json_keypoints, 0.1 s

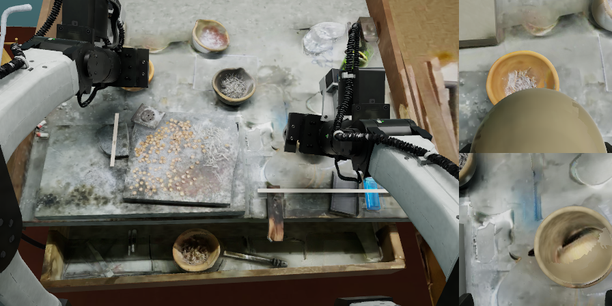R 341 -197 99, 52 14 -84, -3 -98 -18, 93. L 477 160 124, 61 -12 -78, -11 -99 7, 84. Camera -3 -1 703, 45 -6 -89, -3 -100 6
{"right": {"points": [279.1, -214.0, 200.4, 342.5, -141.5, 109.1, 339.6, -253.1, 88.9]}, "left": {"points": [403.3, 174.6, 218.1, 471.2, 108.5, 127.8, 482.4, 212.0, 120.7]}}

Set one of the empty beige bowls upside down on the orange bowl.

{"right": {"points": [278.1, -222.0, 198.5, 344.6, -159.2, 102.1, 344.3, -273.0, 95.2]}, "left": {"points": [401.7, 182.3, 214.6, 464.7, 126.2, 117.3, 474.7, 219.3, 115.3]}}
